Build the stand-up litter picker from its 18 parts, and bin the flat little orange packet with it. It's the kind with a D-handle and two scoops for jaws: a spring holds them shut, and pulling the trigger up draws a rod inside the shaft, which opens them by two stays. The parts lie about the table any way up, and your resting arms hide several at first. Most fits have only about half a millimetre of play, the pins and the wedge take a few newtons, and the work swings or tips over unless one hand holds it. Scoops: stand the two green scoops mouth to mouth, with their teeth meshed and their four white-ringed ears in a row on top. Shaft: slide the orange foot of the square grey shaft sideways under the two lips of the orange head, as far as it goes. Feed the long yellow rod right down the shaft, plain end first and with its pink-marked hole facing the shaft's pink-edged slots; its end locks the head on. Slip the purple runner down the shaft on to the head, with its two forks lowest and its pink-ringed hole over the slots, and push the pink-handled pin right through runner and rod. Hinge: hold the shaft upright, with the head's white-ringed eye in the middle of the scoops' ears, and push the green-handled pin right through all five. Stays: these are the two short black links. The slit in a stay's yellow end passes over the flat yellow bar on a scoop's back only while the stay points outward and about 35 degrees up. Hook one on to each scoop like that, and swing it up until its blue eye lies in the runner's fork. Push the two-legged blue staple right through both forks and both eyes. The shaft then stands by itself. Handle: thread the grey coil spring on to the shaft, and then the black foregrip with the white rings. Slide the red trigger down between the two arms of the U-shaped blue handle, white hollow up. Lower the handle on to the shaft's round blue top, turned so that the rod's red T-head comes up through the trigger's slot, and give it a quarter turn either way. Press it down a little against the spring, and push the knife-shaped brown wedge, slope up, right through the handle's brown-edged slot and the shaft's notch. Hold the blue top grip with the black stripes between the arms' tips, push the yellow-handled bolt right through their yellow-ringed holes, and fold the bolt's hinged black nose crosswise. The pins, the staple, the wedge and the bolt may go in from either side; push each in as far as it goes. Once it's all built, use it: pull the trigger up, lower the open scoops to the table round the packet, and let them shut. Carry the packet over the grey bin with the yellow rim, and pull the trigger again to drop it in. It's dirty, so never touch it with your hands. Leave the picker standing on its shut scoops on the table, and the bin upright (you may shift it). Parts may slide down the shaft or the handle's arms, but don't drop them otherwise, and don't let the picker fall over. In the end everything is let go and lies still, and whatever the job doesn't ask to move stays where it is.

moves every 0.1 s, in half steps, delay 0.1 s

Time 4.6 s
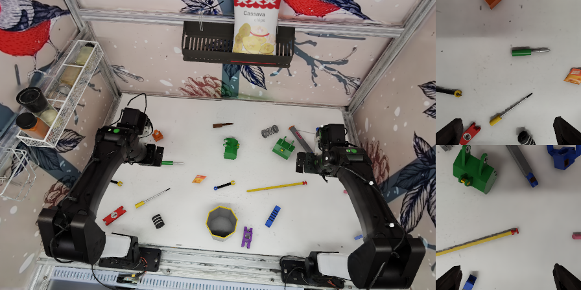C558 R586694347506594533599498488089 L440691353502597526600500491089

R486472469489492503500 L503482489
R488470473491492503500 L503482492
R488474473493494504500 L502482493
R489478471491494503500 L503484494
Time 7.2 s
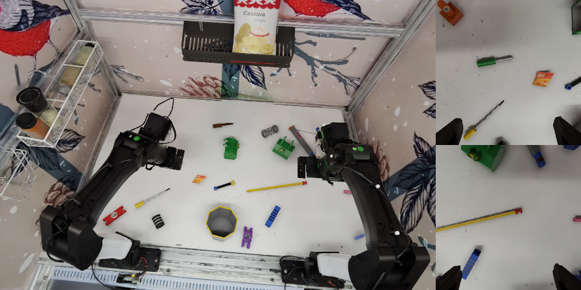C558 R584689340502597526600500492089 L460691355512593535598495481089

L576532530514504497500
L556530524510502499500
L556526527513500499500
L562526530516502499500
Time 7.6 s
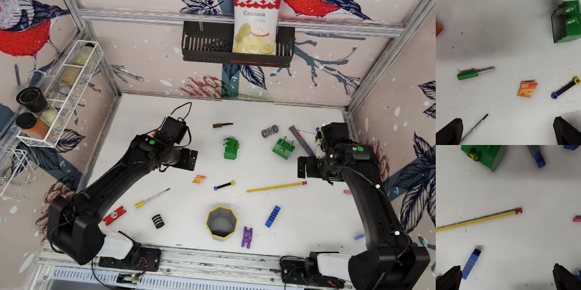C558 R584689340502597526600500492089 L471694357515591539597494476089

L577530531517504498500
L557528525513502499500
L557526528514502497500
L562524530516502499500
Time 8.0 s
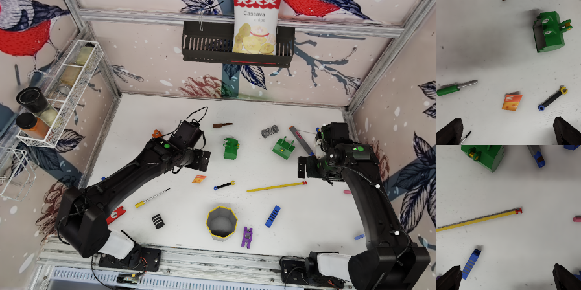C558 R584689340502597526600500492089 L482696360520588544596493472089

L579528530517504498500
L560526525513502499500
L562518532516502496500
L567512535520502495500
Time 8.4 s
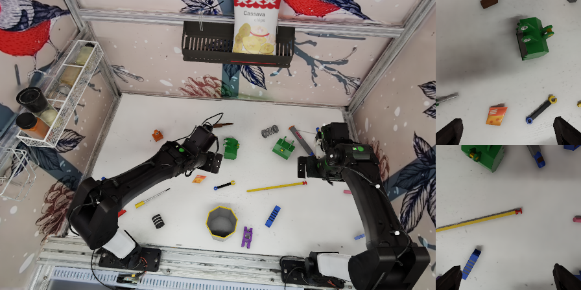C558 R584689341502597526600500492089 L493700361523585547594493467089

L584512538521506493500
L570508533519504493500
L571504537520504492500
L574502540521502493500
